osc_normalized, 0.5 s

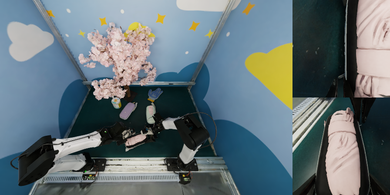R 178 -55 27, -29 76 -58, 94 34 -2, 81. L 178 87 36, 26 -34 -90, -93 -35 -14, 9. Camera -52 -54 803, 63 -2 -78, -1 -100 2

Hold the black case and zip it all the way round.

[-0.001, -0.003, 0.002, -0.002, -0.008, -0.003, 0.11, -0.050, -0.039, -0.002, -0.081, 0.191, 0.489, 0.86]
